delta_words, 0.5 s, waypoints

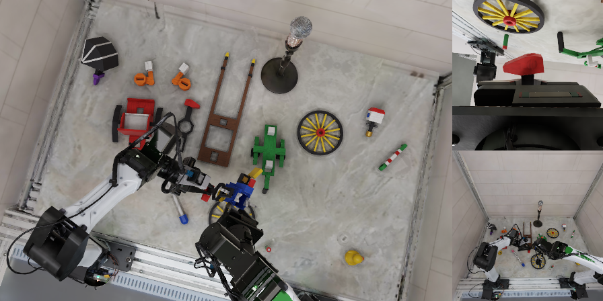R 21 916 -23, -7 80 60, 82 39 -42, 32. L -48 999 28, 82 38 -42, 41 13 90, 15. Camera 1139, 0 99 13, 100 0 0

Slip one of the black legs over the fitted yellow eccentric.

R right 0 close 12 L down 1 tipaway 0 close 15
